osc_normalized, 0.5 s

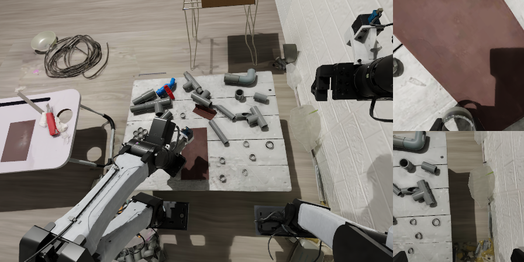R 273 -254 306, 45 1 -89, 0 -100 -1, 95. L 170 149 38, 17 -14 -97, -58 -81 1, 28. Camera 0 0 700, 39 12 -91, 5 -99 -11

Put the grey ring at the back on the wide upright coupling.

[0.000, 0.000, 0.000, 0.000, 0.000, 0.000, -1.00, 0.365, -0.211, 0.075, 0.001, 0.008, 0.026, 0.47]
